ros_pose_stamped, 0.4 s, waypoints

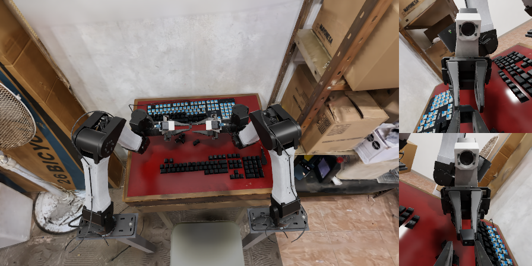R 340 -19 116, -2 100 -1, 87 2 50, 27. L 340 13 121, 2 -100 0, -87 -2 -50, 16. Camera -164 -28 853, 54 -1 -84, -4 -100 -1
right_pose: {position: {x: 0.3396, y: -0.0189, z: 0.1161}, orientation: {x: -0.352, y: -0.617, z: -0.606, w: 0.358}}
right_gripper: {position: 0.0270}
left_pose: {position: {x: 0.3401, y: 0.0131, z: 0.1208}, orientation: {x: 0.361, y: -0.608, z: 0.617, w: 0.346}}
left_gripper: {position: 0.0157}

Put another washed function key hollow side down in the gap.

right_pose: {position: {x: 0.3418, y: -0.0151, z: 0.1205}, orientation: {x: -0.344, y: -0.620, z: -0.610, w: 0.354}}
right_gripper: {position: 0.0258}
left_gripper: {position: 0.0127}
